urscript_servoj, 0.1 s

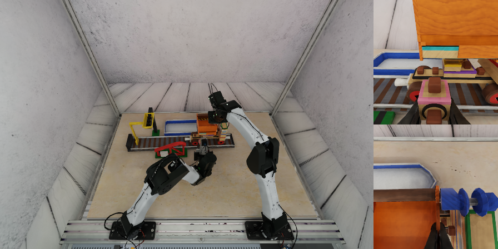R joints 25 131 132 -61 11 19, 520 -101 181, 53 3 -85, 5 -100 0, 4. L joints -53 129 64 51 -55 -12, 412 -24 88, 99 5 -14, 5 -100 0, 31. Camera -125 54 880, 66 1 -75, 0 -100 -1
servoj([0.4398, 2.2869, 2.3104, -1.0666, 0.1944, 0.3269]) # right
rq_move(245) # right
servoj([-0.9329, 2.2518, 1.1130, 0.8884, -0.9673, -0.2122]) # left
rq_move(169) # left

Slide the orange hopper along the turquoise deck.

rq_move(255) # right
servoj([-0.9143, 2.2671, 1.1376, 0.8866, -0.9495, -0.2024]) # left
rq_move(255) # left
